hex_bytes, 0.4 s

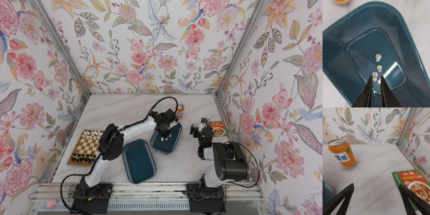R 267 793 490, 10 34 94, 100 -4 -9, 95. L 36 814 439, 22 96 18, 62 0 -78, 18. Camera 882, 1 77 63, 100 -1 0

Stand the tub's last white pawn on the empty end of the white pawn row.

8008008008008008000007F07FD8268037E4801D0B
